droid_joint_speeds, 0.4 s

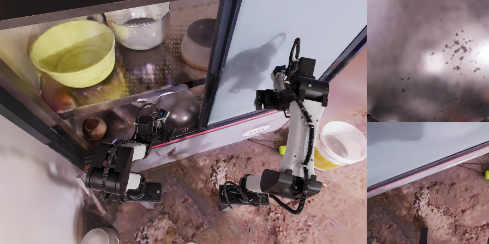R joints -13 77 99 -85 -6 -11, 273 -271 304, 46 1 -89, 0 -100 -1, 94. L joints -9 77 14 30 18 12, 309 128 54, 74 -43 -52, -51 -86 -1, 94. Camera -163 46 909, 50 0 -87, 3 -100 2

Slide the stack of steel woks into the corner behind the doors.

[0.00, 0.00, 0.00, 0.00, 0.00, 0.00, 0.00, -0.02, 0.30, 0.21, 0.09, 0.01, 0.00, 0.00]
